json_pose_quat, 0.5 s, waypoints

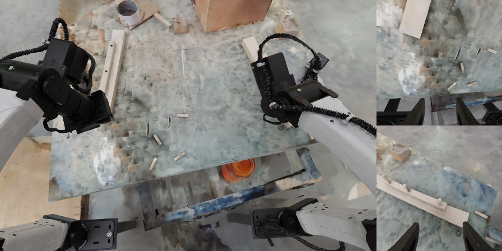R 342 -313 176, 52 -62 -59, -77 -64 0, 56. L 275 198 167, 13 -19 -97, 26 -94 22, 39. Camera 42 14 708, 36 -5 -93, -6 -100 4
{"right": {"position": [0.342, -0.313, 0.176], "rotation": [0.194, 0.808, -0.377, 0.409], "gripper": 0.056}, "left": {"position": [0.275, 0.198, 0.167], "rotation": [0.105, 0.983, 0.140, 0.050], "gripper": 0.039}}

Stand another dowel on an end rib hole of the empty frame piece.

{"left": {"position": [0.278, 0.082, 0.046], "rotation": [0.069, 0.956, 0.268, -0.098], "gripper": 0.038}}
